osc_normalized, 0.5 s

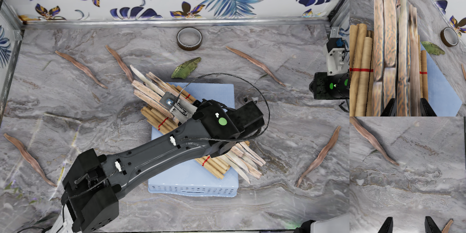R 400 -383 154, 47 0 -88, 0 -100 0, 37. L 326 -26 161, 67 28 -68, 67 -61 42, 28. Camera 11 12 838, 41 0 -91, -1 -100 -1

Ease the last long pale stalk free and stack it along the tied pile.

[0.000, 0.000, 0.000, 0.000, 0.000, 0.000, 0.22, -0.057, 0.430, 0.226, 0.101, 0.100, -0.168, 0.21]
